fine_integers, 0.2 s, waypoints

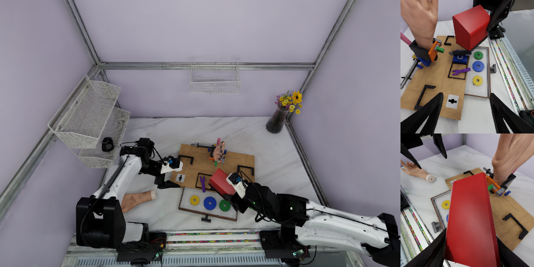R 156 -69 176, 58 55 -60, 71 -70 4, 58. L 220 150 180, -4 -81 -59, -100 8 -5, 80. Camera -119 71 883, 63 -2 -77, -2 -100 1
15632,-6948,17635,-23567,-10171,-11986,5790,21957,15009,17956,15678,-17440,8494,8005

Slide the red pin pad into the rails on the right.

16265,-10459,15924,-25479,-7917,-12359,1720,23351,13075,17669,16130,-16174,8818,7994
